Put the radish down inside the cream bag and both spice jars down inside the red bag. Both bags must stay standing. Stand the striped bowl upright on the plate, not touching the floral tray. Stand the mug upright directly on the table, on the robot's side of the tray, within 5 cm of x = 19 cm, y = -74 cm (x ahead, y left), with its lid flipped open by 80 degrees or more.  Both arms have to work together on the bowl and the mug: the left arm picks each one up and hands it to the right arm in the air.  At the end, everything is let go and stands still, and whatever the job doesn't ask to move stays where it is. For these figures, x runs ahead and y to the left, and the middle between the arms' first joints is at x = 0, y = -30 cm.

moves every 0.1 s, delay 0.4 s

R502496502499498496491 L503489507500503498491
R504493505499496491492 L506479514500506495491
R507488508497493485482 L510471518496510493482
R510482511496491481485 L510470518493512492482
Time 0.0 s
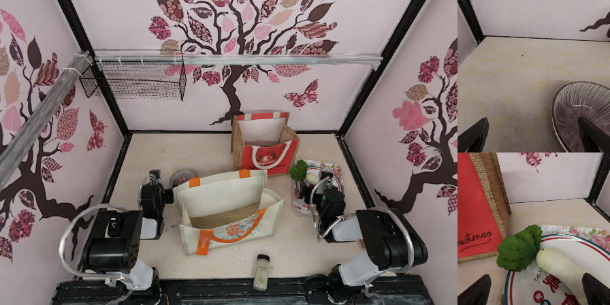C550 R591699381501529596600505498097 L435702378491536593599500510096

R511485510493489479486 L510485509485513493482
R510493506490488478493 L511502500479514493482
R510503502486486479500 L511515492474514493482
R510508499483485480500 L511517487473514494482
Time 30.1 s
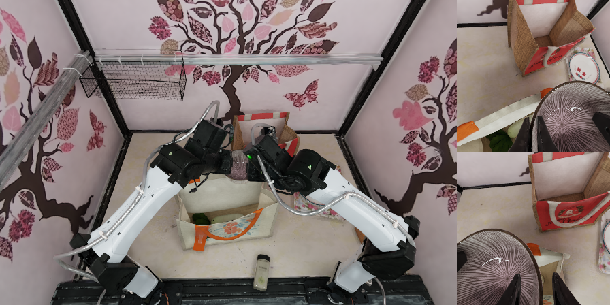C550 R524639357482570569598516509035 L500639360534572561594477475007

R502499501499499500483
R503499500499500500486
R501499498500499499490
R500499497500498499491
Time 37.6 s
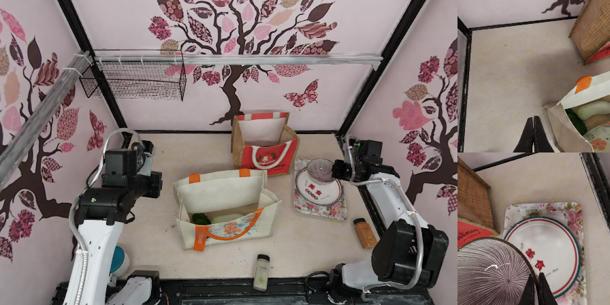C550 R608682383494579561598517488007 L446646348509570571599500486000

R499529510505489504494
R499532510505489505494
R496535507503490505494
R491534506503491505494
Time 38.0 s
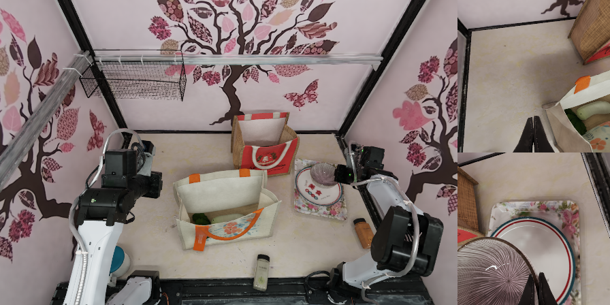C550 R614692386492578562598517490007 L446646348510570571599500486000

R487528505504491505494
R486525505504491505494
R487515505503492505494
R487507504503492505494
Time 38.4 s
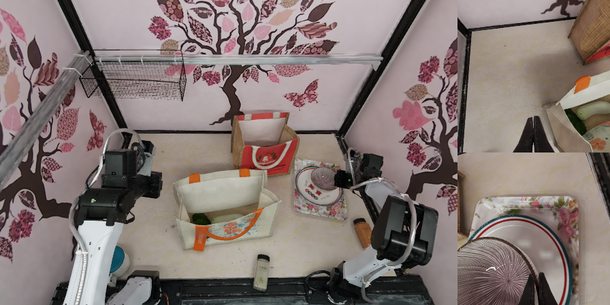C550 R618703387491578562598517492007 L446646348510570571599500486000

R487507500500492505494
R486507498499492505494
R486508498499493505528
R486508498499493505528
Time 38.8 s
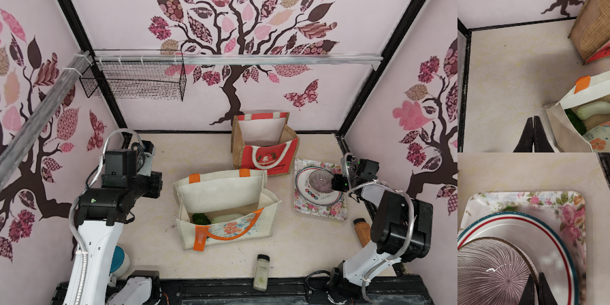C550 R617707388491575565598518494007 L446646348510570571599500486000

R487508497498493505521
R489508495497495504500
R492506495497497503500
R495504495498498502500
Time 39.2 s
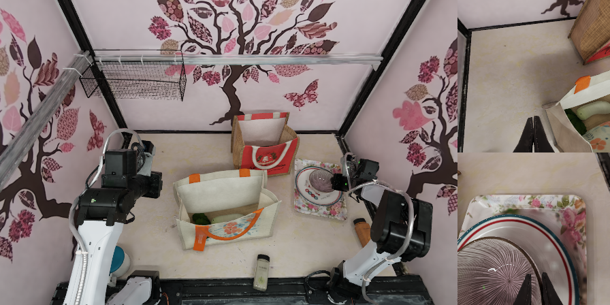C550 R617707389489574566598518496033 L446646348510570571599500486000

R499492491
R500479486
R502465482
R505451482
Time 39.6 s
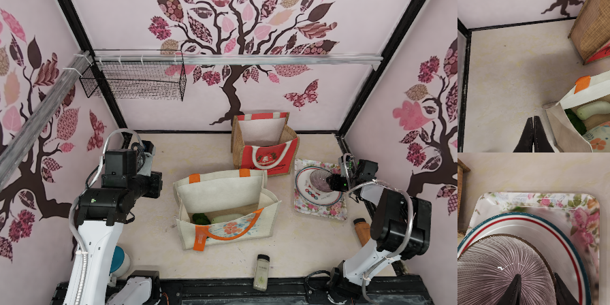C550 R615708389484574565598521500034 L446646348510570571599500486000

R505454489
R510461483496501496513
R514470472489502494513
R513480474489503494507
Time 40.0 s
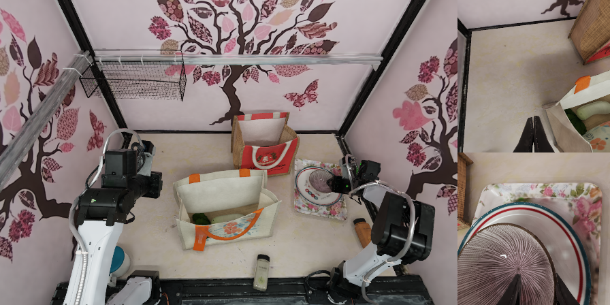C550 R614704384482576562597523500034 L446646348510570571599500486000

R517488470485503492516
R519497466480503490516
R523501462476502489514
R525505460474502488507
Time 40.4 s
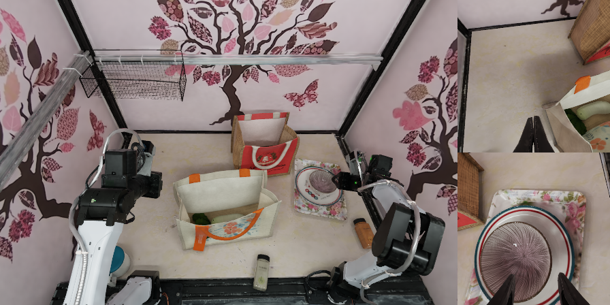C550 R617694379483579559598521500047 L446646348510570571599500486000

R523512458471500489500
R521515456470499490500
R521513456470497490500
R521510456471496491500
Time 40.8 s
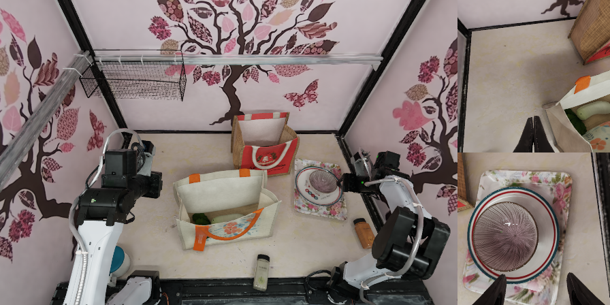C550 R622692372490589545599513497068 L446646348510570571599500486000

R520507458472495492500
R518505461473495493500
R515503466478496494500
R513501470480496494500
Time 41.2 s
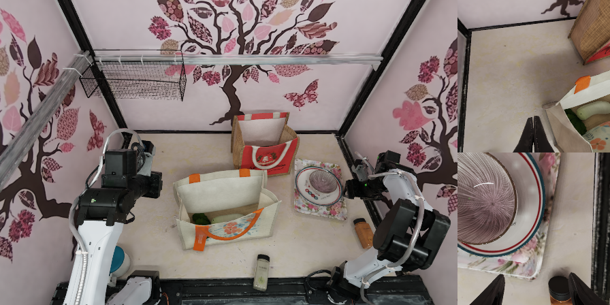C550 R626697362495598520600505498068 L446646348510570571599500486000

R512499473483496495500
R511498477485497495500
R511498478486497496500
R510497480487498496500
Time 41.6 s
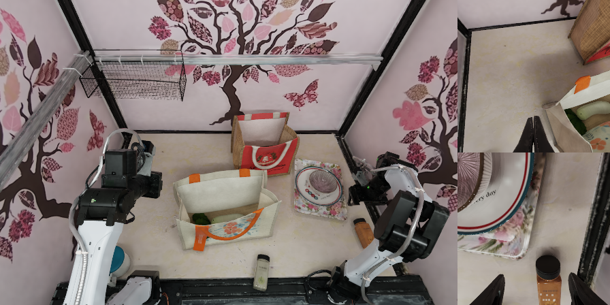C550 R630700355498600500600502502068 L446646348510570571599500486000

R510497481488498497500
R509496481488498497500
R509496481488498497500
R508495484490498497500
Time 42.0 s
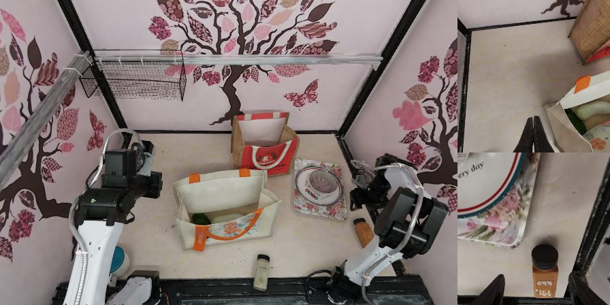C550 R631701351500599490600501506068 L446647348510570571599500486000

R506495487492499497500
R506494489494500497500
R505494490495500497500
R505494490495500497500
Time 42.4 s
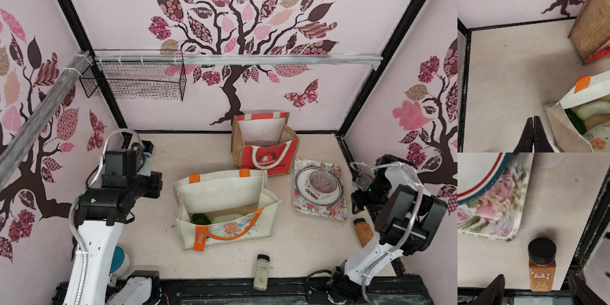C550 R632702349500599483600501508068 L446647348510570571599500486000

R505494491495500497500
R505495492496500498500
R504496494497500498500
R502499496
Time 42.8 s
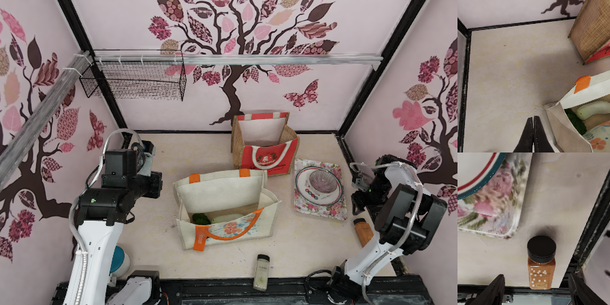C550 R633702348501598482600501508068 L446647348510570571599500486000

hold
hold
hold
hold
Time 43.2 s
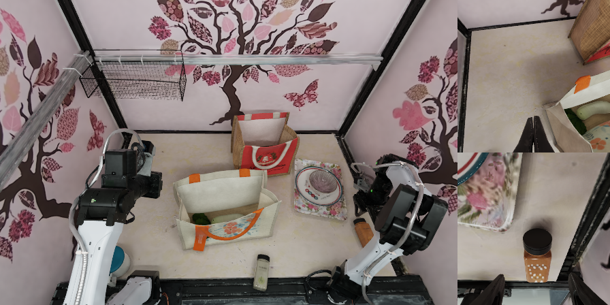C550 R634701346503598478600499508068 L446647348510570571599500486000

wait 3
R500512498
R502523494
R502535492500499501500 L497504498498499502514
R503540492 L493507496496499503511
R504540497 L490511493494499505520
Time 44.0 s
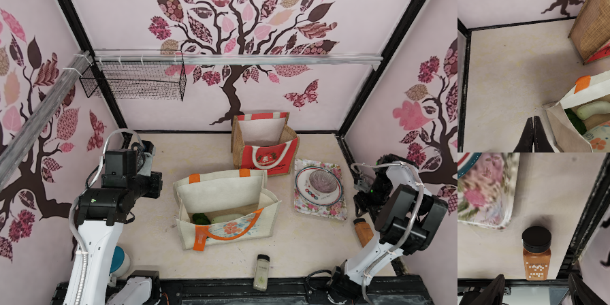C550 R634701346503598478600498508068 L446647348510570571599500486000

R504538499503499499500 L488514491492499507511
R504526502504499498500 L486517489490500508524
R505515503504500498500 L484520487488500509518
R505507504503500498491 L483521486487500509526
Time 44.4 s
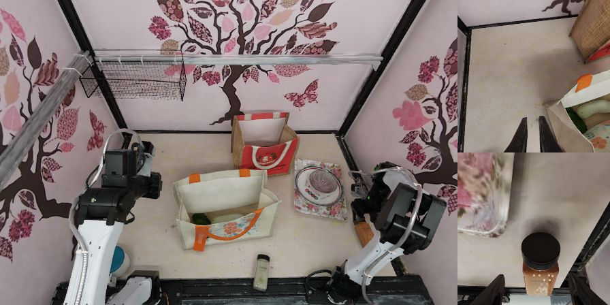C550 R634711342502597475600501509068 L445648347508572569599501487016

R503505502502500499491 L484522485487501510517
R501504499501500500482 L484523485486501510525
R501504498500500500482 L484523485486501509517
R500503498500500500482 L484523485485501509523
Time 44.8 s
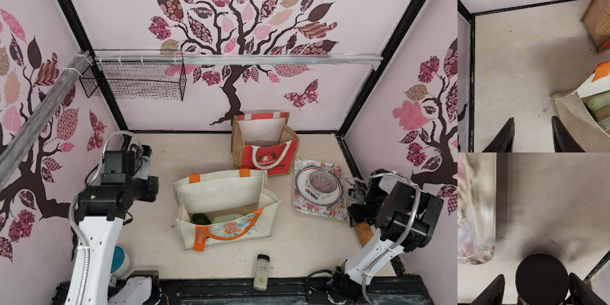C550 R634717342503597478600499509065 L440653344502579562599507489047

R500502498500500500482 L485522485485501508515
R499487498500500500482 L486522484485502508517
R499472498500500500491 L485522484485502508510
R499472498500500500491 L490516487488502506506
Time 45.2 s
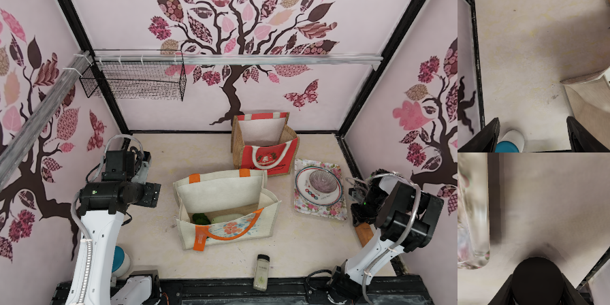C550 R635717343503598479600499509043 L436659341495586551598513488078

R495461506503498499491 L491513489490502505500
R491454513505496499490 L492511489491502504500
R486448518507495499490 L491513488490501504500
R486457515506495499490 L493511490491501503500
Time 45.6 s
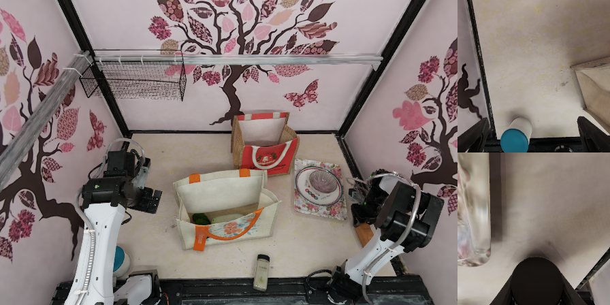C550 R635715342502597477600500509043 L431665337489592539597518485095

R481460516506495500490 L494511490490501503500
R477462517507494501490 L493511489490502503500
R474457524509493501490 L492512488489502504500
R478462520509495500490 L494510489491502503500
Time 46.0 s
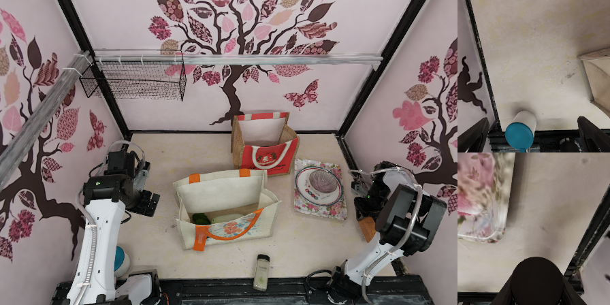C550 R634705347506598483599496513043 L429668336486594532597520483095

R476462520510496500490 L494511489491502503500
R474462520511496501490 L493511488490501503500
R471458525512494501490 L492513487489501503500
R476462521512496501490 L494510489490501502500
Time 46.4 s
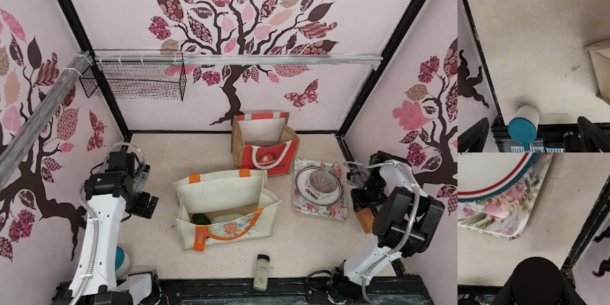C550 R628697353508599489598495521043 L427671334484596525596521481095

R475462521512496501490 L494510488490502502500
R473462520513496501490 L494510488490502502500
R468458525514494501490 L493511486488502503500
R473463521513495502490 L495510487490502502500
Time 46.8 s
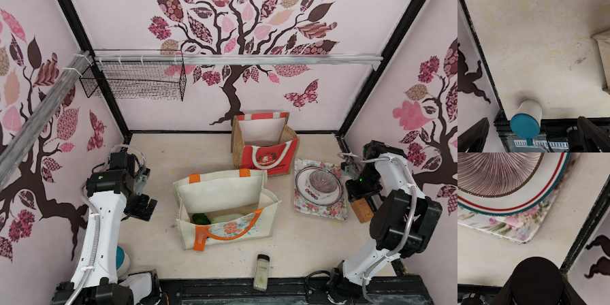C550 R622689360508600497596493528043 L425673332482597518595522479095

R474461520514496502490 L495509487490502502500
R473461519514496502490 L494509487489502502500
R468456523516494502490 L493511486488502502500
R471460520515495502490 L495510487489502502500
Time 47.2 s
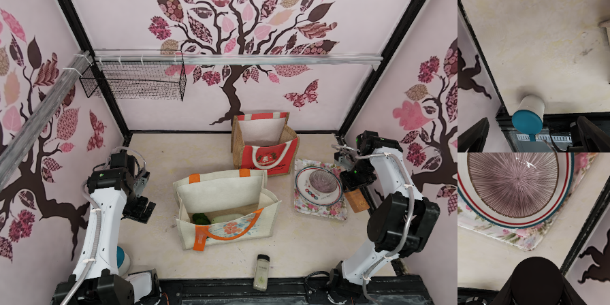C550 R615682366508599506594490534043 L423676331480597511595522477095

R472460519515496503490 L495509486489502501500
R471459519516496503490 L495508486489502501500
R467455523518495503490 L494510485488502501500
R471460519516495504490 L496508486489502501500
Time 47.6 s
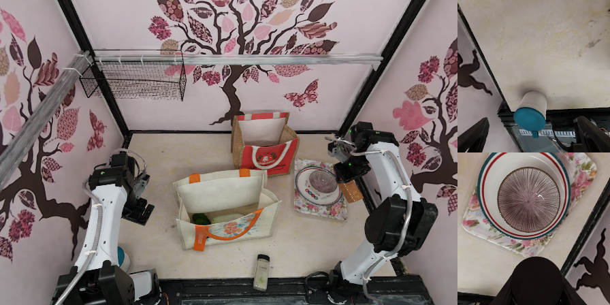C550 R608675372507599516591487539043 L421679329479598504594521474095

R471460519516496504490 L496508485489503501500
R470458521517496504490 L495508485488503501500
R465454525519494504490 L494509483487503501500
R470461521516495504490 L496508485488502501500
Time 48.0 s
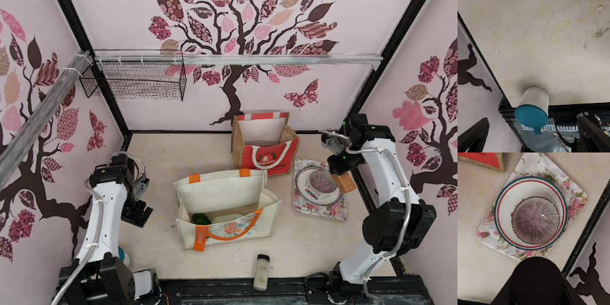C550 R600668377505597525589484543043 L420681327478598498594520472095

R471463522516496505490 L496507484488502500500
R469463524516496506490 L496507484488502500500
R463459528518495506490 L495508482486502500500
R468465524516496506490 L496507483488502500500
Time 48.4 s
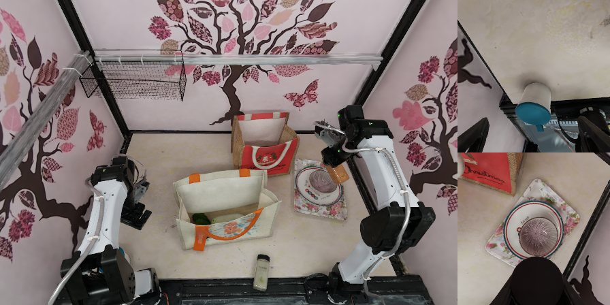C550 R592659382502593537586480547043 L418684326477597491593519469095

R468464524517496507490 L496506483488503500500
R467463524517496507490 L496506483487503500500
R462457528519494508490 L496507482486503500500
R466461524517495507490 L497506483487503499500
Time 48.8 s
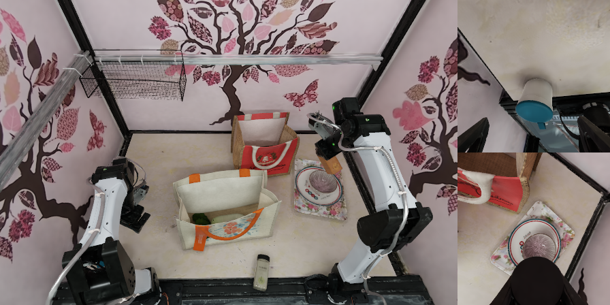C550 R585652387497589546584477549043 L416686324477596484593517467095

R466462524518496508490 L497505482487503499500
R464462524518496508490 L497504482487503499500
R459458527519495509490 L496506481485503499500
R466461523517496509490 L498504482487502499500
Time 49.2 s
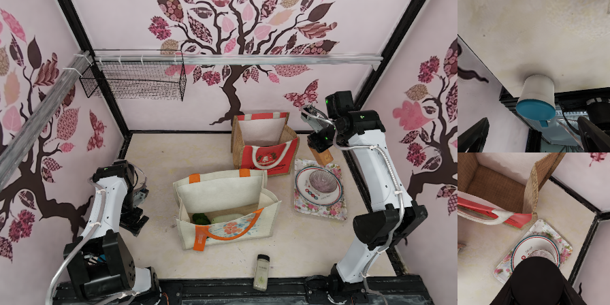C550 R576646392492584554582475551043 L415688322476594477592515464095

R466462523517496509490 L497504481487503499500
R464462523517496510490 L497504480486503499500
R465464522516496509490 L497504481486503498500
R460465524516496510490 L498504481486503498500
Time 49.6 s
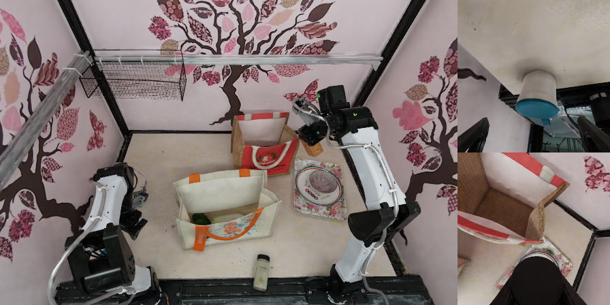C550 R567640397486578561581473553043 L413691320476592470592511462095

R457467525516496511490 L498503482486503498500
R463468522515496511490 L499501483488503498500
R460472523515496511490 L499500483488502498500
R458473525515496511490 L499500483488502498500
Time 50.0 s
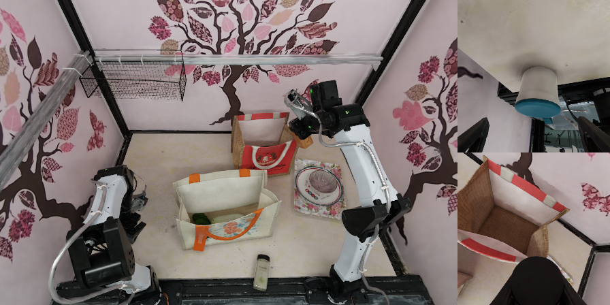C550 R560637401481573566580472554043 L412693318476590464591508459095

R462472522514497511490 L500499483489502498500
R461474522513497511490 L502498484490502498500
R464476519512497511490 L503497486492502499500
R466475519513497511490 L503496487492501499500
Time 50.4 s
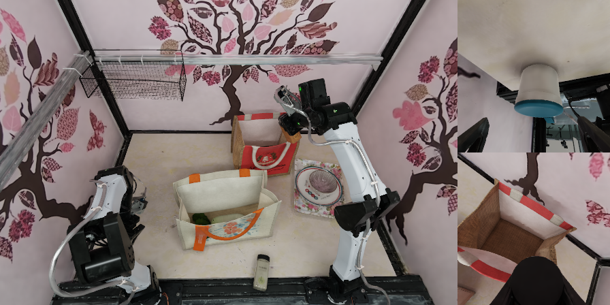C550 R550637407476568569579473555043 L411694316476588460591506458095

R467476516512497511490 L503496487492501499500
R473474513511498510490 L503496487493501498500
R475473511511498510490 L503497489494501498500
R477472510511498509490 L502498492495501499500
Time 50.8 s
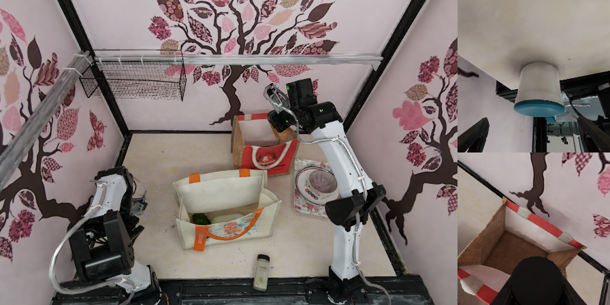C550 R542638412472565570579474556043 L410694316475587458590505457095

R478472509511498509490 L501499495497501499500
R478474509510498509490 L501499498
R479475509510498509490
R479474508510498509490
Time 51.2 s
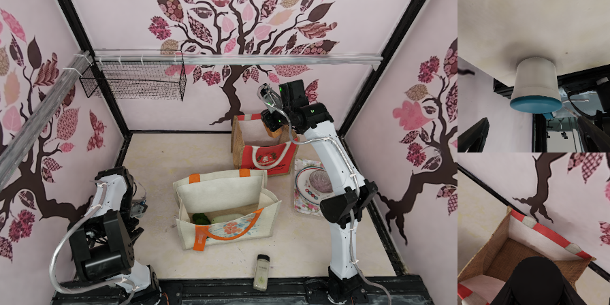C550 R537639415469563571579475556043 L411694313476585454590502457095

R479473508510498509490
R481472506510498508490
R483472505509498508490
R486472504509499508490
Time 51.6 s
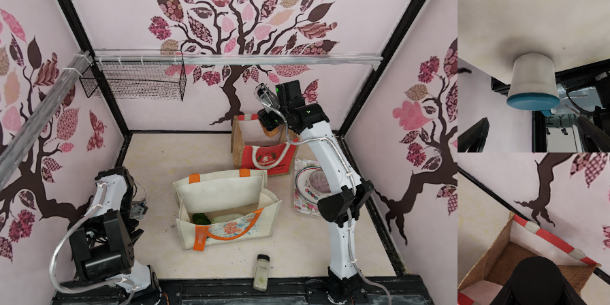C550 R535640416468562572579475557043 L411693312476585452590500456095

R487471503509499508490
R488472502509499507490
R488473502509498507490
R489474502508499507490
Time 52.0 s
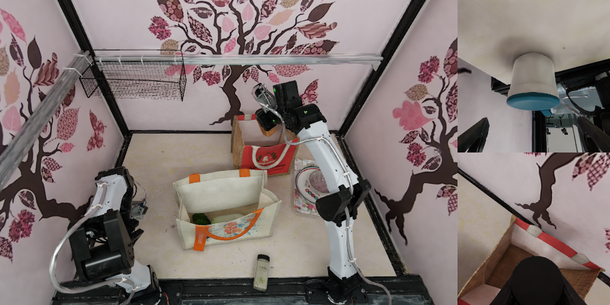C550 R533640417467561572579475557043 L411693312476585452590500456095

R493478501506499505490
R497483500504500504490
R499489500503500502490
hold
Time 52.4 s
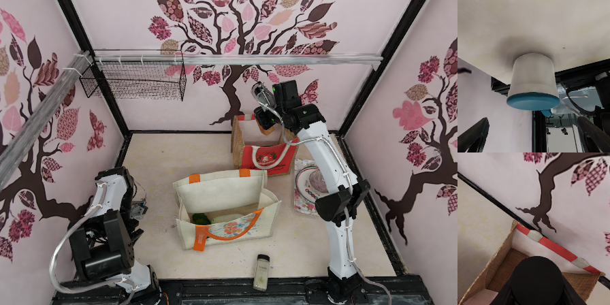C550 R530638418465557574579476556043 L411693312476585452590500456095

R501504499
R501505499
R501504498
R501502498
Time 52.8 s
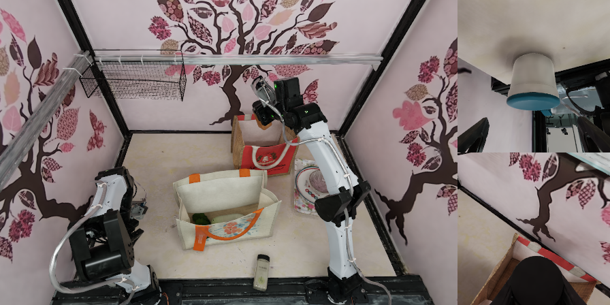C550 R529633418462552577580476555043 L411693312476585452590500456095

R501500498
R501496498
R501494498
R501493498
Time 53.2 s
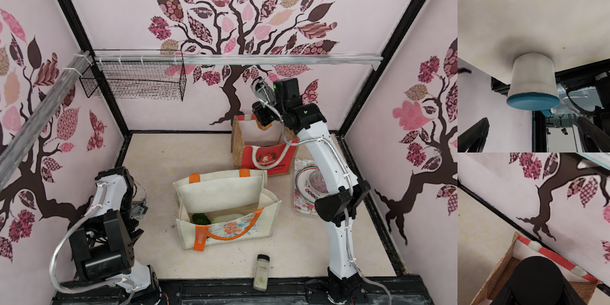C550 R529635418463554576580477556043 L411693312476585452590500456095

R501493498
R501494498
R501495499
R501496499
R501498500
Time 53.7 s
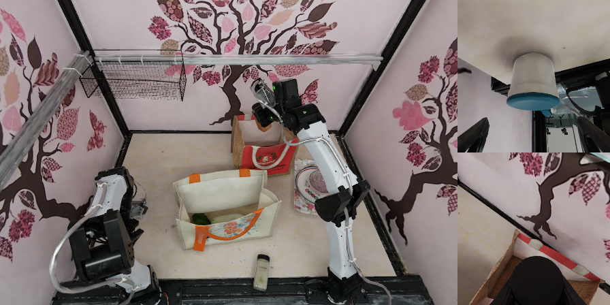C550 R529635418463554575580477556043 L411693312476585452590500456095

hold
hold
R500512503497497498490
R499526506494495497490
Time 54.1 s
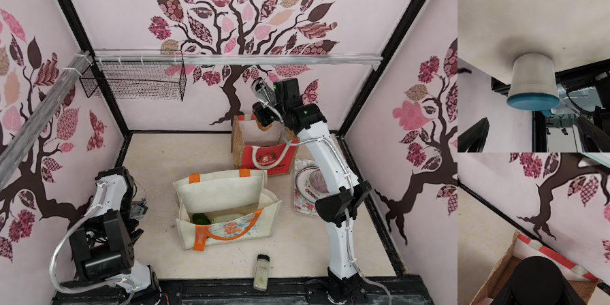C550 R530634418463553576580477556043 L411693312476585452590500456095

R498542510491493496490
R496561513487491494490
R498561514487493494490
R500570516485493494490
R500571514484493494490
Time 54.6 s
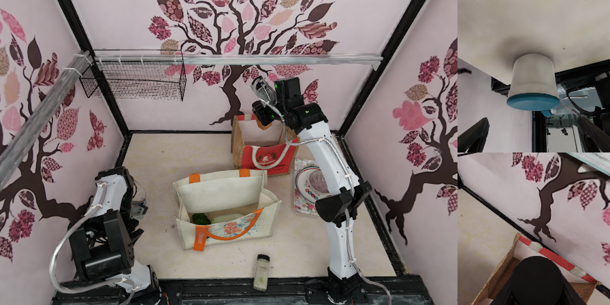C550 R528632417460552575578476558043 L411693312477585453590500456095

R500559511487494496490
R500563510487493496490
R501565510486491496490
R501558509488493497490
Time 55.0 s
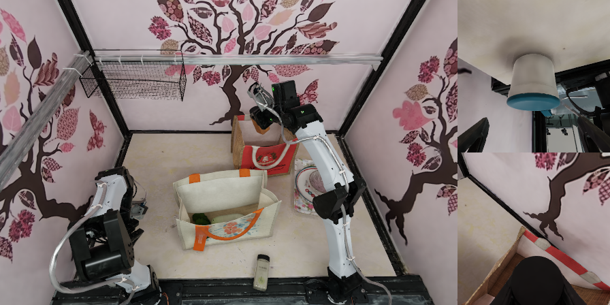C550 R528644420457559568573478565043 L411693312477585453590500456095

R501565510487492497490
R501569508486491497490
R500560506488492497490
R501568506487491497490
